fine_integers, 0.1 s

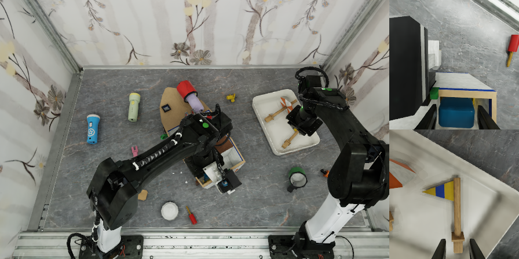R 392 -349 79, 11 -17 -98, -73 -69 4, 26. L 217 -8 114, -23 -16 -96, -50 87 -2, 49. Camera 2 36 858, 45 0 -89, 0 -100 0
39154,-34941,7901,27691,-11876,2611,2609,21695,-810,11381,7379,-27806,1365,4918

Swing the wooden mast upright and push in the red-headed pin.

38911,-34926,8051,27793,-11748,2656,2674,21759,-854,11573,7364,-27773,1428,4881
